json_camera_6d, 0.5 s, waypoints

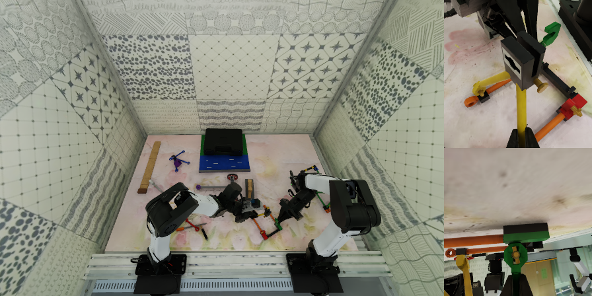R 259 328 796, -59 76 27, 50 61 -62, 6. L 154 312 814, 85 43 30, -12 72 -68, 7. Camera 877, -1 -64 -77
{"right": {"position": [0.259, 0.328, 0.796], "rotation": [0.636, 0.231, 0.736, 0.497, 0.607, -0.620], "gripper": 0.006}, "left": {"position": [0.154, 0.312, 0.814], "rotation": [0.507, -0.543, -0.670, -0.123, 0.723, -0.679], "gripper": 0.007}}

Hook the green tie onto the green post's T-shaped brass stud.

{"right": {"position": [0.259, 0.327, 0.797], "rotation": [0.675, 0.288, 0.679, 0.486, 0.518, -0.704], "gripper": 0.000}, "left": {"position": [0.155, 0.311, 0.813], "rotation": [0.502, -0.539, -0.676, -0.126, 0.728, -0.674], "gripper": 0.000}}
